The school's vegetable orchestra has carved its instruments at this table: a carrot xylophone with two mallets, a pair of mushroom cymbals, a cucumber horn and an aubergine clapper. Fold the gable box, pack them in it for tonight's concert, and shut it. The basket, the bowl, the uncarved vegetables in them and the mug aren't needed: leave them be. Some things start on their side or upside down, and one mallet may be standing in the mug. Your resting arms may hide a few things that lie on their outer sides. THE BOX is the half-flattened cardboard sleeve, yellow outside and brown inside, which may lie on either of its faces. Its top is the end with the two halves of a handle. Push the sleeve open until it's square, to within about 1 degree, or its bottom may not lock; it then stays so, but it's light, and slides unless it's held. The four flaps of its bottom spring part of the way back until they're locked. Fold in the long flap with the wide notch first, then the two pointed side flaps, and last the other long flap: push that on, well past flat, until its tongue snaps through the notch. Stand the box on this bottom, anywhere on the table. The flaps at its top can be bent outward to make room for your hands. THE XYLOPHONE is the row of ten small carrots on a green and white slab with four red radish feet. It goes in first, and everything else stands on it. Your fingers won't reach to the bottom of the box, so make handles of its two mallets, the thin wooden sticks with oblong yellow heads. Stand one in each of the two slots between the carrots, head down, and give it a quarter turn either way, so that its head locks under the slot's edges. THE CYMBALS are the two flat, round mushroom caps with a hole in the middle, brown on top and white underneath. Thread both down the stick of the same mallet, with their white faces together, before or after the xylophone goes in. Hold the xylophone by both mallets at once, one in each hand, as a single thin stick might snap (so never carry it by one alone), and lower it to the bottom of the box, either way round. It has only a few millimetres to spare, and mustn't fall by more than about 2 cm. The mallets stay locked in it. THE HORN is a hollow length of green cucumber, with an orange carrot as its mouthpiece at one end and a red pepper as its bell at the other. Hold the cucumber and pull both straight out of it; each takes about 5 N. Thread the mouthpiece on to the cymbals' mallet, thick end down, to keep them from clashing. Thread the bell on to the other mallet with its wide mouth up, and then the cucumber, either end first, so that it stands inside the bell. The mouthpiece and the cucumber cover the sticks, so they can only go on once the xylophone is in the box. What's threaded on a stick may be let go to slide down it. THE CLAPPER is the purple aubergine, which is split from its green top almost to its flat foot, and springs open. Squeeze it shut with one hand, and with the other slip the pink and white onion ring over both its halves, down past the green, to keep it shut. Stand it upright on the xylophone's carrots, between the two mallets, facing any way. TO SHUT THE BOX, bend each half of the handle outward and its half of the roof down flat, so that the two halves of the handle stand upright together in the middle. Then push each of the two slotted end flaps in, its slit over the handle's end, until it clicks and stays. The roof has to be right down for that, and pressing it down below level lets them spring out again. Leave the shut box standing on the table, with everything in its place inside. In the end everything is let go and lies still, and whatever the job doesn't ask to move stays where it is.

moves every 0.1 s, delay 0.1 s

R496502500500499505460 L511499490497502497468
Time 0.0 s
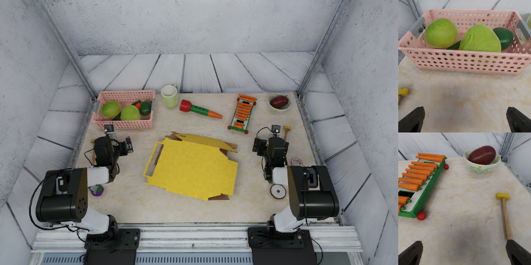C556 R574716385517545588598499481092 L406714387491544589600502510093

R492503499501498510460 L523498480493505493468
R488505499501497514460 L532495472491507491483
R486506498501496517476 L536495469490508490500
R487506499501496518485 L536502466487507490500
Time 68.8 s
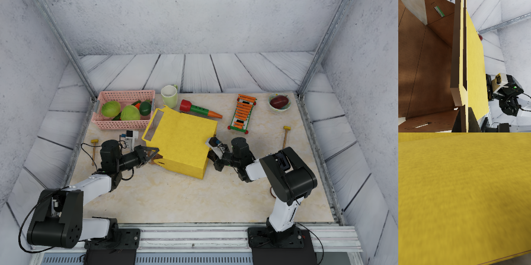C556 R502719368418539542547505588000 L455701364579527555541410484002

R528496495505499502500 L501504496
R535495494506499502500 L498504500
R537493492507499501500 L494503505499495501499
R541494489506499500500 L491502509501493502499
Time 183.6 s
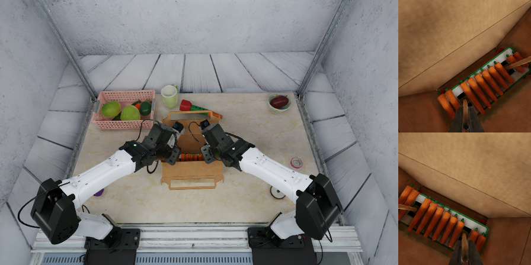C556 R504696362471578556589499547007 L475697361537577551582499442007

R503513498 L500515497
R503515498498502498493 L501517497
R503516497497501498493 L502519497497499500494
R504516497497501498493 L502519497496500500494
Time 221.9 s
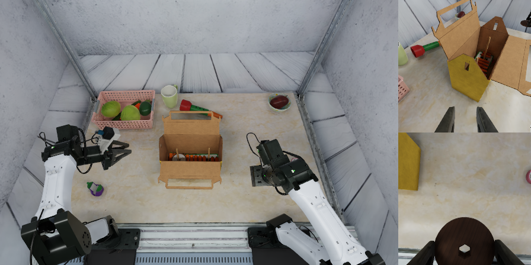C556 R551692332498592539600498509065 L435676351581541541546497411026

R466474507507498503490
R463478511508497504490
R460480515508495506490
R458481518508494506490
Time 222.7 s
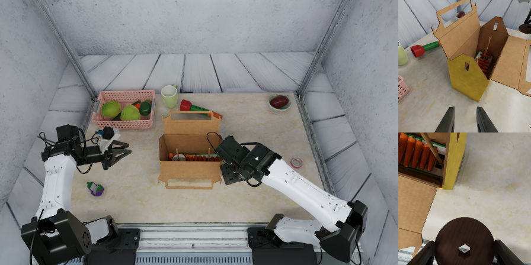C556 R526689334495594535595494529065 L435676351581541541546497411026

R461482520509494509490
R457481520509492509490
R448481522508489509490
R459482519508492509490
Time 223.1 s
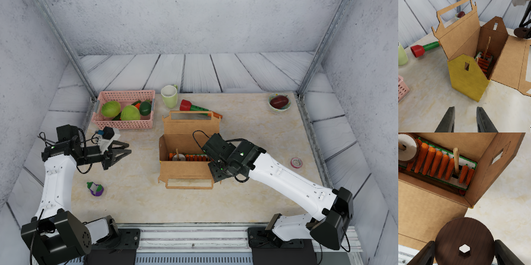C556 R518689337493593535594495534065 L435676351581541541546497411026

R458482518507491510490
R455482517506490510490
R445481519506488510490
R456483516506490510490
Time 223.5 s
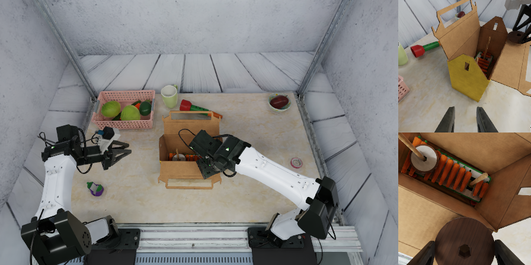C556 R506689341489593535590494544065 L435676351581541541546497411026

R457483515506490509490
R457481515505490509490
R451480516505489510490
R456483513505490509490
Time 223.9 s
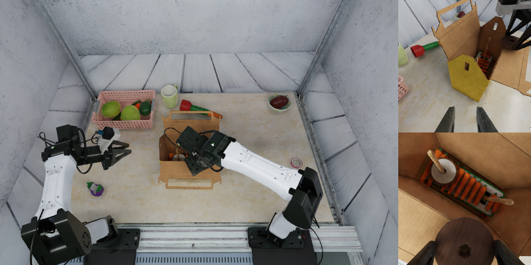C556 R495689344485593534586495552065 L435676351581541541546497411026

R465486513505492509490
R470485515505494509490
R473484516505495509490
R475484516505496509490
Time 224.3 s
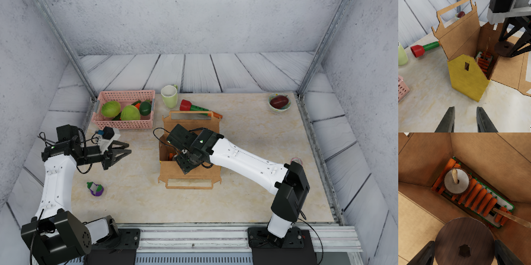C556 R487690346483593533582495557065 L435676351581541541546497411026

R478484515505497509490
R480484515504497510490
R482483514504498510490
R484485512505498509490
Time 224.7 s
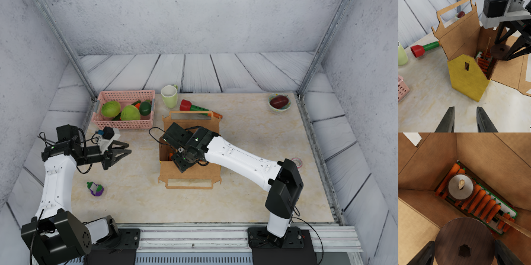C556 R484691348482593532580495560065 L435676351581541541546497411026

R486487511505499509490
R487489511505499509490
R488489510504499509490
R490490509504500508490
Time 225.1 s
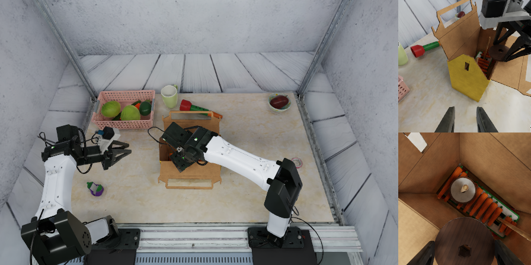C556 R483691348480592533580496560065 L435676351581541541546497411026

R490489508504500508490
R491489508504500507490
R491489508504500507490
R492488509504500507490
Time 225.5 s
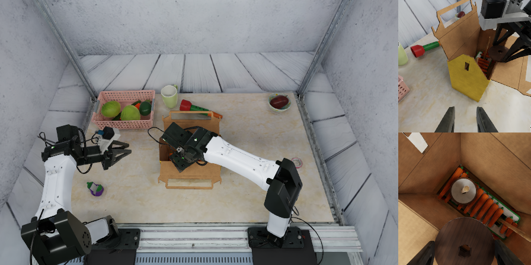C556 R482691349479592533580496560065 L435676351581541541546497411026

R493489507503500507490
R495490505502500505490
R497492503502500504490
R499493501
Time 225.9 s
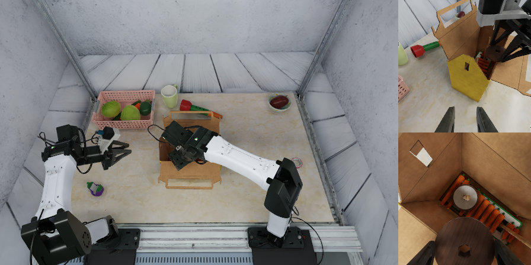C556 R480690350476591535580499560065 L435676351581541541546497411026

R500494500
R501495499
R502497500
hold
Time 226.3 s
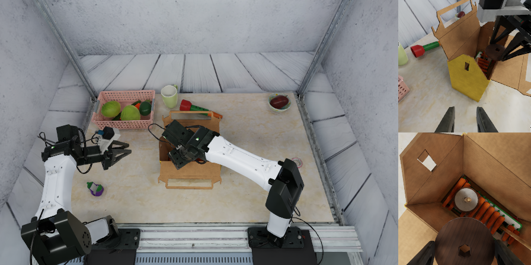C556 R480688351473589536580500560065 L435676351581541541546497411026

hold
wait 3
R495502507
R490504514
R485505521
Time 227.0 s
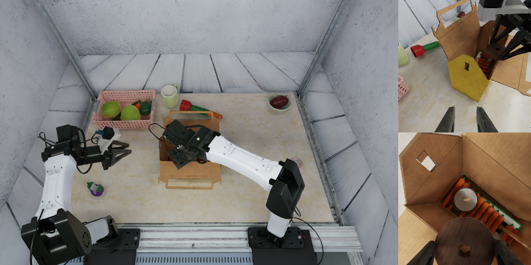C556 R480688351473589536580500560065 L435676351581541541546497411026

R481508526
R481511526
R482511524
R486509516
